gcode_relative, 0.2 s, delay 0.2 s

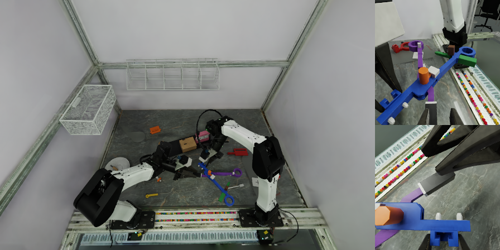R 231 -46 142, -50 44 -74, 69 72 -4, 26. L 168 14 164, -23 -95 -22, -97 23 4, 23. Camera -114 58 871, 64 -2 -77, -2 -100 1

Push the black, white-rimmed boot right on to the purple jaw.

T1 G91 G1 X12.6 Y1.8 Z1.4 A0.0 B-0.2 C-7.5 S14.1
T2 G91 G1 X-2.5 Y16.8 Z21.1 A3.7 B0.3 C5.3 S21.8
